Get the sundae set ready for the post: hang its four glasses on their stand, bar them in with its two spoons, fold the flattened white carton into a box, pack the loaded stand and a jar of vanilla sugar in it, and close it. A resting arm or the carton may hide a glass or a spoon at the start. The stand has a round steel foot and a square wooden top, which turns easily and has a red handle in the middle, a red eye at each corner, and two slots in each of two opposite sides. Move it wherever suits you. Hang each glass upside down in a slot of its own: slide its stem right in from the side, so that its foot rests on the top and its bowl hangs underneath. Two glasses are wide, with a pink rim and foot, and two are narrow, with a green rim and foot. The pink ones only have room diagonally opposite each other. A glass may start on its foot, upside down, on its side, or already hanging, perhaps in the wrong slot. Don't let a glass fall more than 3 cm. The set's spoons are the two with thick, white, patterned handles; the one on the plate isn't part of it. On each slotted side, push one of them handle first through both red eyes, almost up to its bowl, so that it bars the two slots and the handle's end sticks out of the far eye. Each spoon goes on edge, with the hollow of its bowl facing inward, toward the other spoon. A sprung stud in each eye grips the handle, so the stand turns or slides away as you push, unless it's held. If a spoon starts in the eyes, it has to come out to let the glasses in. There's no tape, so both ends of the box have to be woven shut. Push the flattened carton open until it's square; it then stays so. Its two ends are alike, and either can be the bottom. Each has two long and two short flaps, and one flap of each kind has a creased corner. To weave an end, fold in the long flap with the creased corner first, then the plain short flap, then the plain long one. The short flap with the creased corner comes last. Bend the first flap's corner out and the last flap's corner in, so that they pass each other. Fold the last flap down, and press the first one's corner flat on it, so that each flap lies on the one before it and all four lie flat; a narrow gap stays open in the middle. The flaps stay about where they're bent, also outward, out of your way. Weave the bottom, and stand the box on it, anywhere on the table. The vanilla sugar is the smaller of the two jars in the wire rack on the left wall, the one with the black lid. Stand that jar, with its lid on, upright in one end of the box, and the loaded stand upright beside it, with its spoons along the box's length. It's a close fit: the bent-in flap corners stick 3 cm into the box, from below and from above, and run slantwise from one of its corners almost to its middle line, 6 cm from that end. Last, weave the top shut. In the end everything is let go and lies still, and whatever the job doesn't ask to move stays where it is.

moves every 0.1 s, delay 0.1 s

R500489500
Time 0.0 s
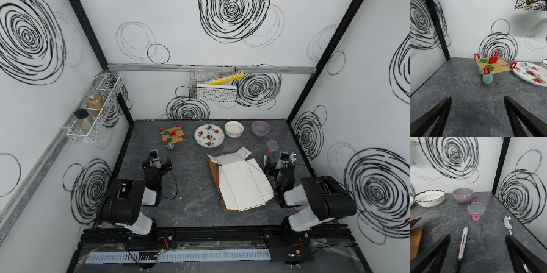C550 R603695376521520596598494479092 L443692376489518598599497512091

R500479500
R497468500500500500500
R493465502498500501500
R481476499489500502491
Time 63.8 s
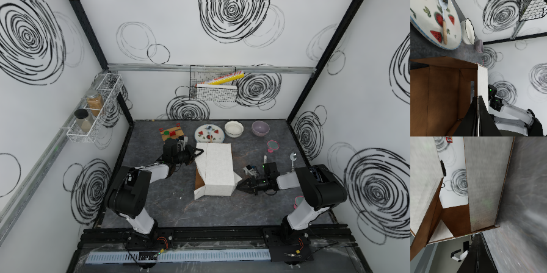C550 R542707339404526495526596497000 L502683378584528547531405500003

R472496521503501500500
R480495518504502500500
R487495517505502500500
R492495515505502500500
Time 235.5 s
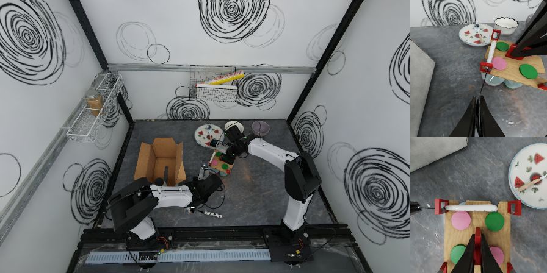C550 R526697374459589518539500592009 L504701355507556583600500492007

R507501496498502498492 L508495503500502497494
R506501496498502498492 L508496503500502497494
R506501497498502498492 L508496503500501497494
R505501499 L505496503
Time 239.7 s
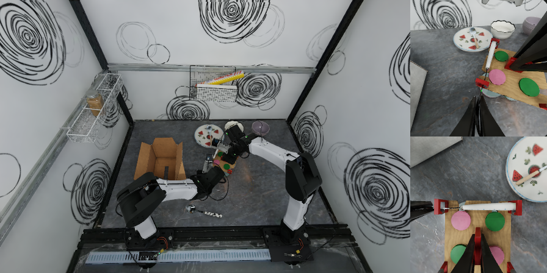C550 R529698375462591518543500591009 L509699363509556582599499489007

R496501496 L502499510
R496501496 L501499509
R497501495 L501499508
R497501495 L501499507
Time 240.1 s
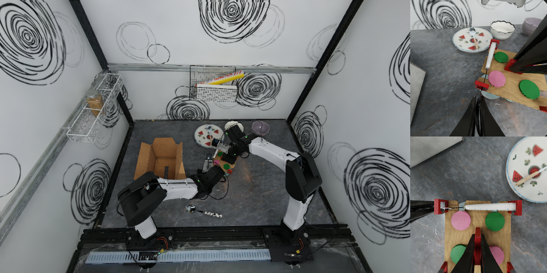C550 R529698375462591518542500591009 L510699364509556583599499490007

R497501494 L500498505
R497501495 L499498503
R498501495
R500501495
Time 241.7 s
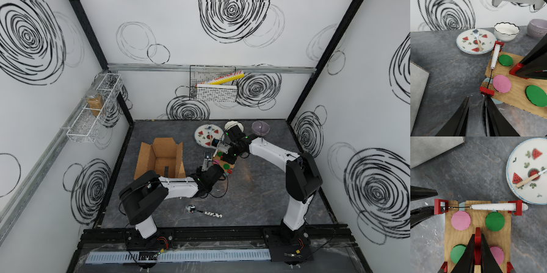C550 R528697375461590518541499591009 L508699366506555584600500493029

L507499498500503497500
L507499499500503497500
L505493490500503497500
L503487481500502497500
L500479469
L497477461
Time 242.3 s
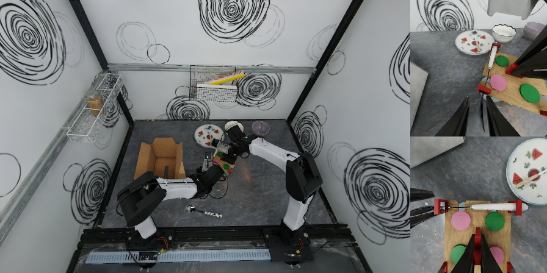C550 R528697374460590518540499592009 L512693363513551585599492489029

L484493461495500508500
R501500503 L476510463492500516500
R502499504 L475524467489506523500
R502499504 L477530469487513528500
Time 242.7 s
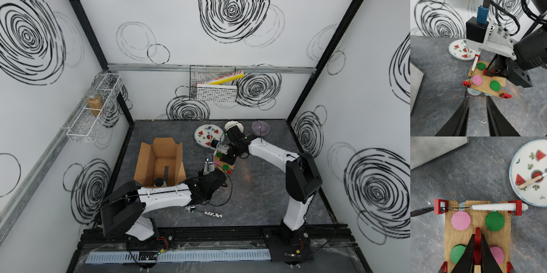C550 R527697374460590517539500592009 L514683353521549585598486484029

R502499504 L479535468485522533500
R502499504 L482540463483530537500
R502499504 L482539469485524532500
R501499504 L482536476488516526500
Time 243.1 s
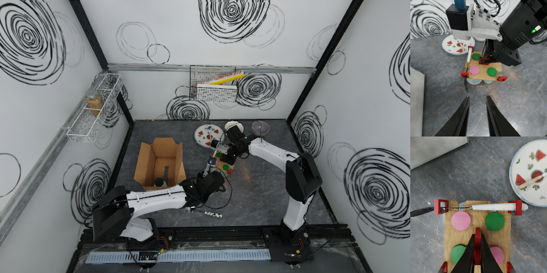C550 R527697374460590517539500592009 L515685347530558576593500464029

R501499504 L481533483491509521500
R502500503 L480530486493505518500
R502500503 L480528488493502517500
R502500503 L479527489494501516500
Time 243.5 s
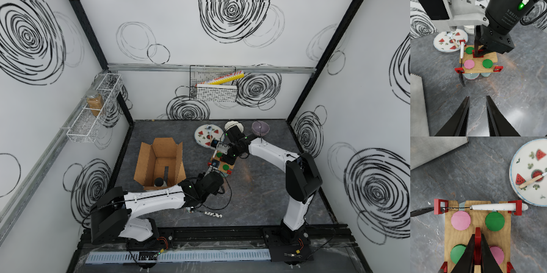C550 R527697373460590517539500592009 L515687345531562572590504457029

R501500502 L480525490494501515500
R501500502 L482522492495500512500
L486517494496500510500
R501500502 L490511496497500507500
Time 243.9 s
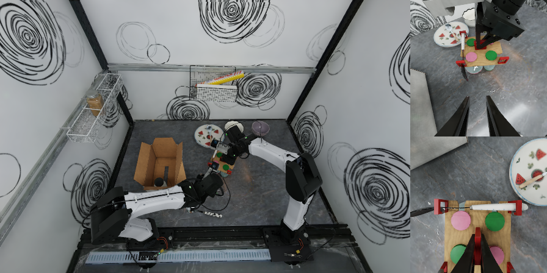C550 R527698373460590517539500592009 L511691343526567569589511456029

L494507498498499504500
L497504499
L499502500
hold
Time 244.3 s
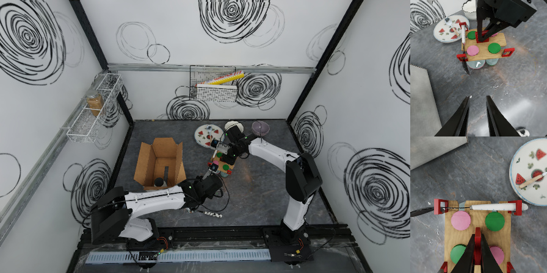C550 R527698373460590517539500592009 L509693342523570568589514456029

hold
L501499501
L501499501
L501498501
L501498502
L501498501
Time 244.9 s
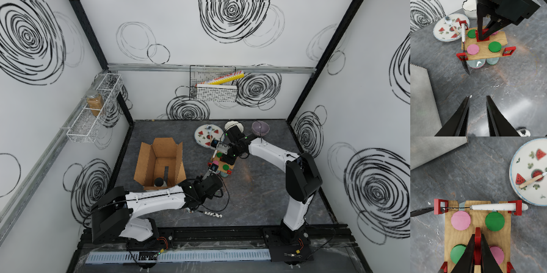C550 R527698373460590517539500592009 L509693342523570568589514456029

L501498501
L501498501
R499499502500493500492 L502502491496511506506
R499499503499486500492 L504506481492522512506
R499499503499477499492 L506510472488531518505
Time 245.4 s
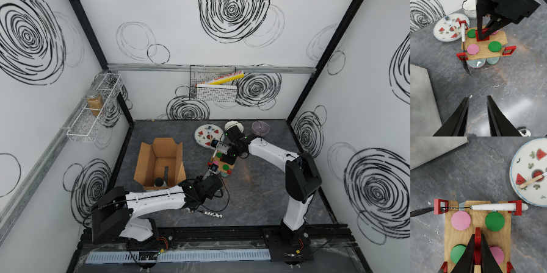C550 R527698374460591514536501593009 L509695341523572565586516451034

R500499503500470500492 L507509467485537521500
R500499499500465500492 L507509464484539521500
R500499496501462500492 L505513462483540523500
R500500493501461500492 L501517459482541524500
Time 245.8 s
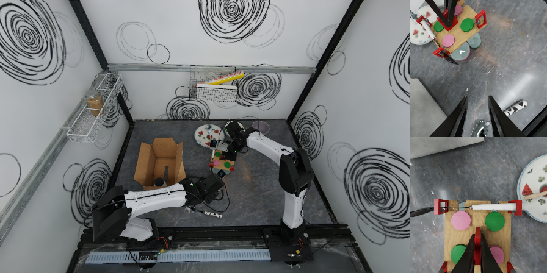C550 R527698376458591502508502600009 L512697333527584547562523425036

R501500489500460500492 L500517458481541525500
R501500488499465500492 L500514457481541524500
R502500487499469500492 L500513456481542523500
R502501487499479501492 L498513456481541522500
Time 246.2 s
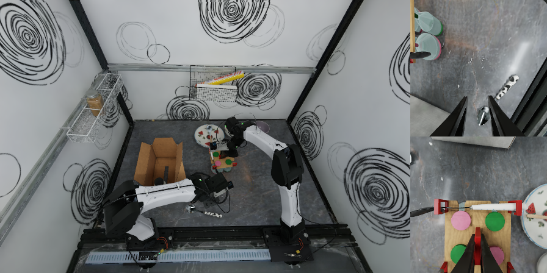C550 R527698377459591491479500598009 L513701325519594527530521407036

R503501489499486501492 L495512458481539522500
R503501490498492500492 L494508463483533519500
R503501491497495499492 L493505468485527516500
R502501492497497499492 L492501476489518510500
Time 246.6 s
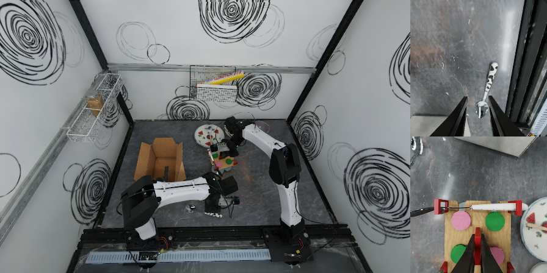C550 R527697376459590487466499594009 L514706315504600508491508401036

R502501493497497499492 L493499483491511506500
R502501494498498499492 L494498488493507503500
R501501496 L496497490494505502500
R501501498 L497497491495503501500
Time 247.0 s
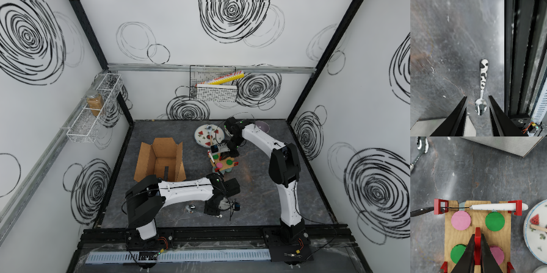C550 R528698374461591484464501593009 L513706313501600505483505402036

R500500499 L498497491495503501500
L498498493496502501500
L499498495497501501500
L499499497
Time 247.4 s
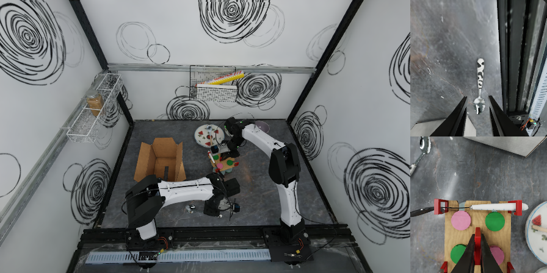C550 R528698374461591483463501593009 L513706311500600501481501402036

hold
hold
hold
hold
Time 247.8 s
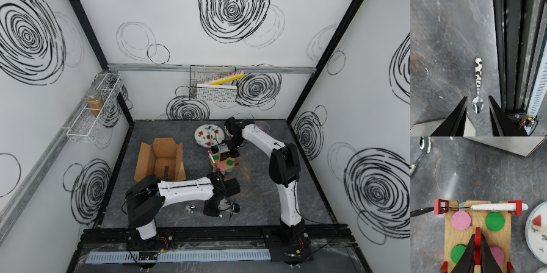C550 R528698374461590483463501593009 L513705311499600500481500402036

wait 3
L500509500
L498517500
L497528499
L495536499
L497535499500500500494
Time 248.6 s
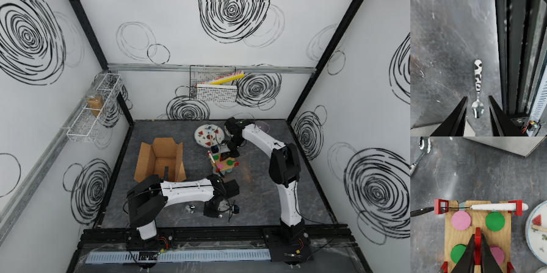C550 R528698374461590484464501593009 L512711310498600500481500402036

L500530501501500498494
L503522502
L502518502
L501512501
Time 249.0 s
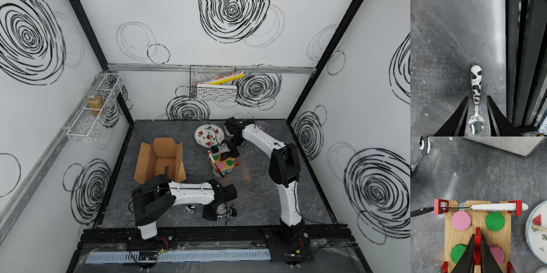C550 R528698374461590484464501593009 L512719310499600500481500402031

L499509500
L498506500
L497505499
L495505499
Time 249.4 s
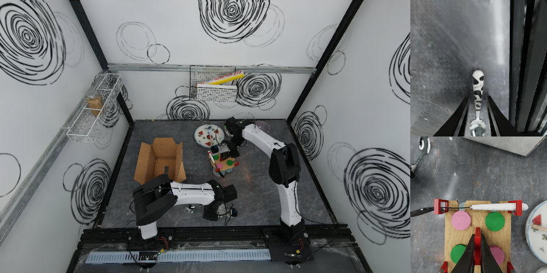C550 R528698374461590484464501593009 L513720311500600501481501402031

L495505499
L496504499
L497502500
hold
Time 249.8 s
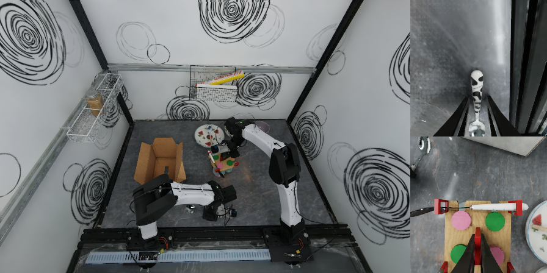C550 R528698374461590484464501593009 L512721310500600501481501402031

hold
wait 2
L500500500500500501494
L500500500500500501494
L500500500500500500488
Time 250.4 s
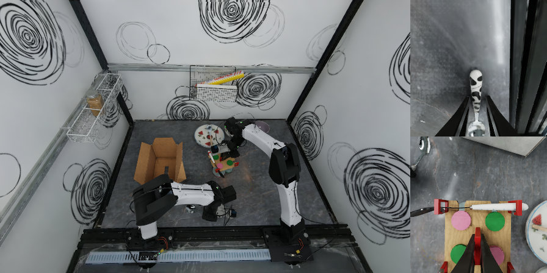C550 R528698374461590484464501593009 L512721310500600500481500402026

L501500501500500500488
L501500502501500500488
L500500501501500500491
L501500502501500500492
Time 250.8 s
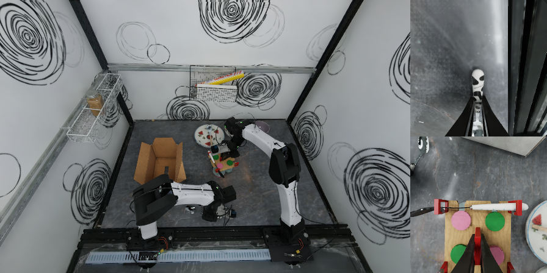C550 R528698374461590484464501593009 L511721310499600499480499402013

L501500501500500500495
L501500501500500500495
L501500501500500500504
hold
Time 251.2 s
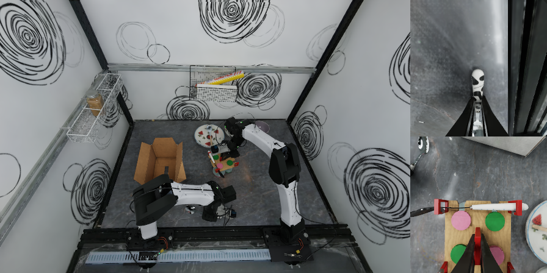C550 R528698374461590484464501593009 L511721310499600499480499402013

hold
hold
L501489501
L501478500
R500500500500500500528 L502464501501499498500
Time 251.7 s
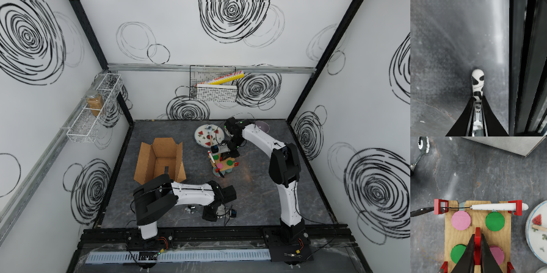C550 R528698374461590484464501593009 L512720310499600500480500402013

R500500501500500500528 L501455501500498497500
R499499500500500500521 L502450507500491491500
R497496500 L505450513500486485500
R497496500 L508449521499477477500
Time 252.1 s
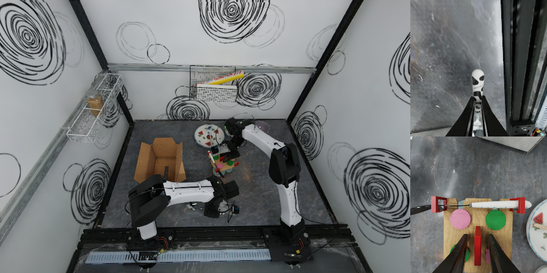C550 R529699374463591484464501593035 L514709313505600502484503401013

R497496500 L513448525498472472500
R500489501 L518448526498469467500
R503482502 L522450526498468464500
R507476503 L522457524498467462500
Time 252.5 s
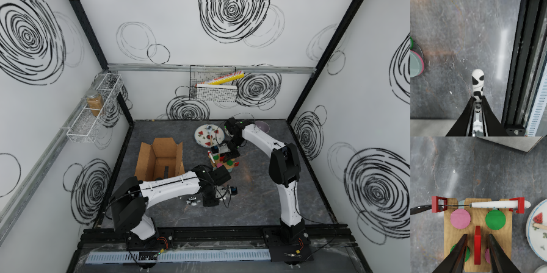C550 R528697375462591485464501593035 L516695322529595509515505401013

R509473502 L521463522497467462500
R514474500498501502500 L521466522498466461500
R516474497497502503500 L523465524499466459500
R519479489496508508500 L524462526500465458500
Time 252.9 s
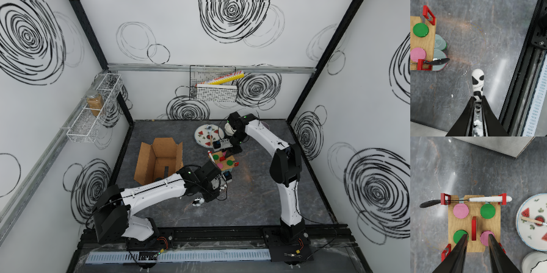C550 R532690377461591486466500594035 L519691328551584521546495411013

R521478484497514513500 L523458530502464457500
R525473478499522519500 L522455533503463456500
R525465481503529525500 L521452533504463455500
R523462485505531528500 L520450532505463455500
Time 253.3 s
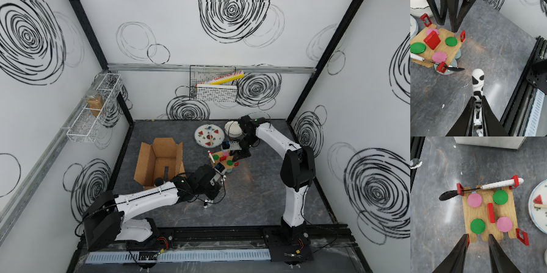C550 R543689368450586488485505599035 L523687335563566542569477432013

R521464489505531530500 L518447532505463454500
R516469493505526527500 L516447533505462453500
R513472495504522525500 L512451533504462454500
R512473495505518523500 L509454533504461454500
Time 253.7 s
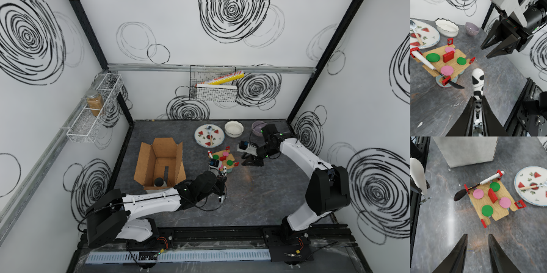C550 R552683362432573507515505599035 L529680342563543565577455456013

R514474493504517523500 L506453532504461454500
R522471487505519526500 L505453535504461453500
R528468482505521529500 L506449538505461452500
R530467479506520529500 L507447542506463452500
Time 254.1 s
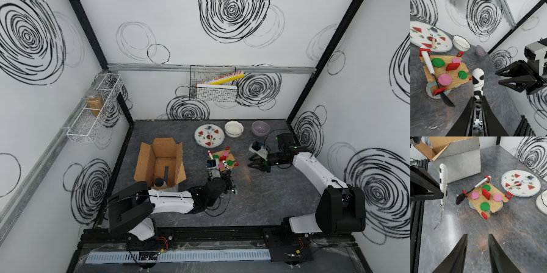C550 R561679357422558525537510592035 L533677352545524586572433481013

R528466480507517528500 L507451541506465454500
R520470484507511524500 L502459533505472462500
R514476486506507520500 L499466526504477468500
R505481491505502513500 L495473514503485477500
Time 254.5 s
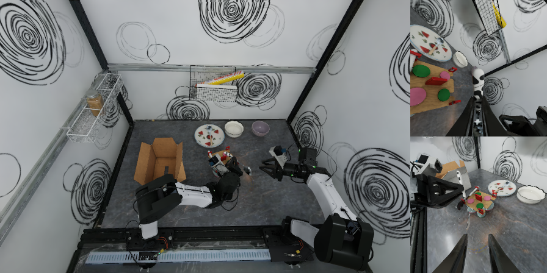C550 R571673352418538544553517583035 L538670363523509597550414496013

R499486494504499508500 L494479507503491484500
R497488497504498505500 L493483503502495489500
R498491498504498503500 L496485502502497491500
R498492499504499502500 L497486502502498492500
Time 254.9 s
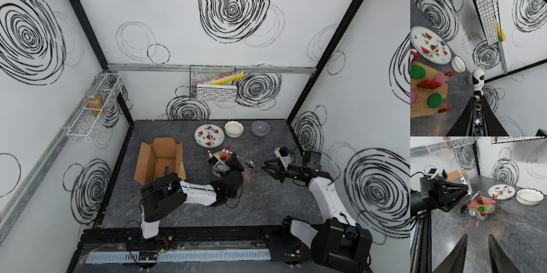C550 R571671351416533544552520583035 L537668364517506598543410498013

R499493499504499502500 L498486502502499493500
R499494499504499501500 L499487501502500494500
R499496499503499501500 L499489501502500496500
L499491501501500497500
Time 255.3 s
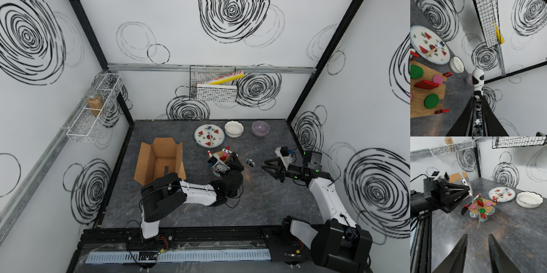C550 R571669351416531544551519584035 L537666364516504599540408498013

L499493501
L499495501
L498497500
L499497500
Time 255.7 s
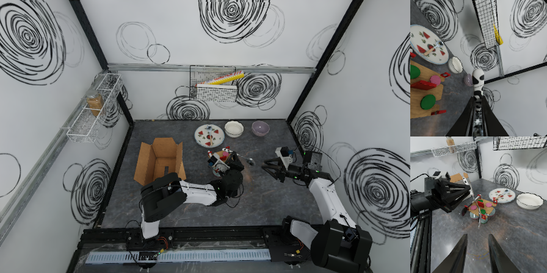C550 R570669351415530544550518585035 L537665365516504599538408497013

L499497499
L499498500
hold
hold
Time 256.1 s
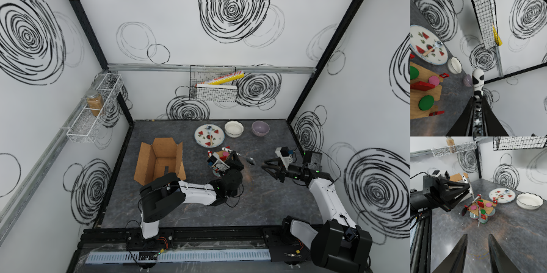C550 R570669351415530544550518585035 L537664365516503599537407497013

L500503500
L500503500
L500503500
L500502499
L500502500
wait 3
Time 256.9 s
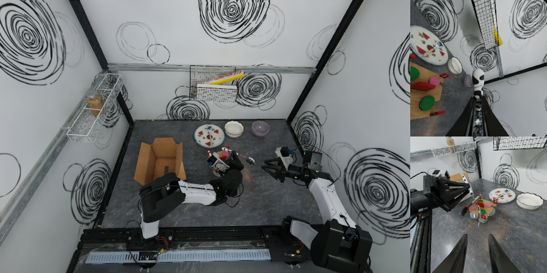C550 R570669351415530544550518585035 L537664365516503599538407497013

R493503507
R486506514
R477509520501500499500
R471509526
R474507528503502499495
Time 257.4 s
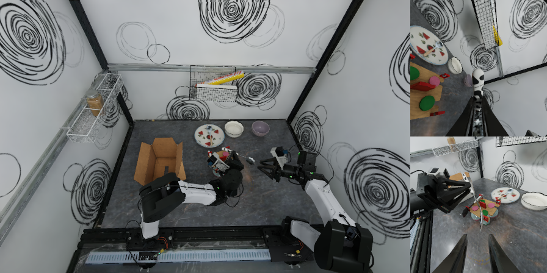C550 R563673353413530540547520586035 L537664365516503599538407497013

R478504529503504499495
R485500526504505499500
R488499521505505499500
R494498515504504499500
